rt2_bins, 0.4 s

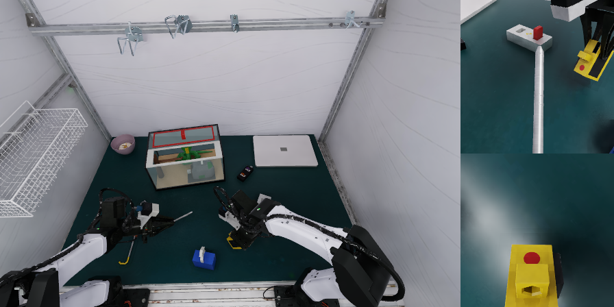R 168 -94 72, 5 31 -95, 74 -65 -17, 26. L 213 145 124, 24 -93 -26, -97 -25 0, 16. Camera -129 -75 856, 67 0 -74, -2 -100 -2

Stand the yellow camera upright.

0 135 135 128 162 101 144 255 128 128 128 128 128 128 255
